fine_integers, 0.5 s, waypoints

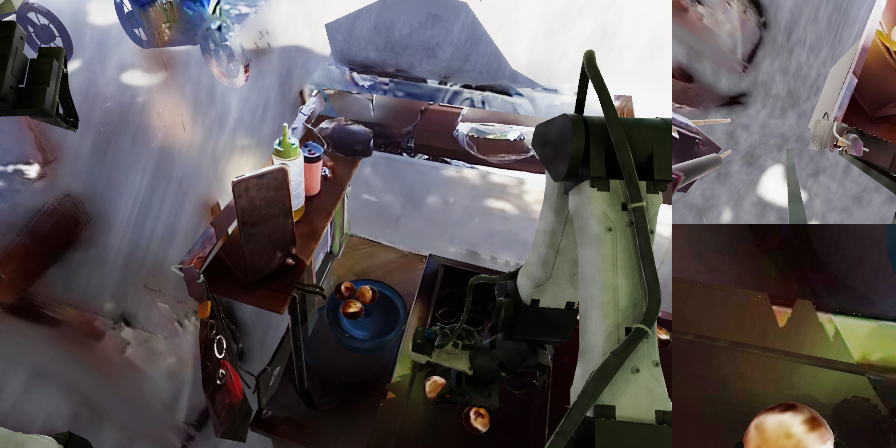R 256 -172 -201, 12 55 -83, 97 -22 -1, 37. L 269 269 304, 47 0 -88, -2 -100 -1, 92. Camera -130 -11 542, 72 -1 -70, -4 -100 -3
25595,-17229,-20056,-21043,-16740,-6447,3666,26852,26895,30397,-30450,307,-7547,9180

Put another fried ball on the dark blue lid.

37385,-12189,-17305,-23947,-13345,-7215,3550,26866,26892,30424,-30446,310,-7568,9180
